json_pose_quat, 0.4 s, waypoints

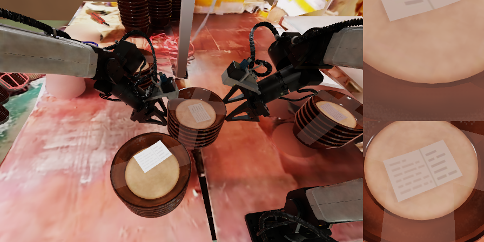R 272 -205 143, 14 68 -72, 99 -17 2, 60. L 302 -31 84, -18 -72 -67, -98 19 5, 33. Camera -15 -14 465, 62 -14 -78, -13 -99 7
{"right": {"position": [0.272, -0.205, 0.143], "rotation": [0.234, -0.705, -0.601, -0.295], "gripper": 0.060}, "left": {"position": [0.302, -0.031, 0.084], "rotation": [0.327, 0.589, -0.700, 0.236], "gripper": 0.033}}

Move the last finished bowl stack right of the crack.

{"right": {"position": [0.264, -0.211, 0.128], "rotation": [0.242, -0.714, -0.596, -0.276], "gripper": 0.061}, "left": {"position": [0.297, -0.038, 0.076], "rotation": [0.340, 0.587, -0.701, 0.220], "gripper": 0.032}}
